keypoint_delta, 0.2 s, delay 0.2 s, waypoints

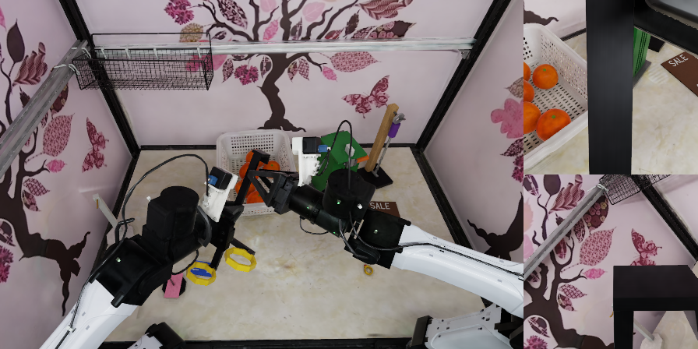R -7 460 393, -81 0 59, 45 64 62, 39. L -58 525 358, 55 43 72, 80 -3 -59, 16. Camera 873, 0 76 65, 100 1 0

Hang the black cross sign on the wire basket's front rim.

R559513487493506492506493508 L499490524486499511511498492
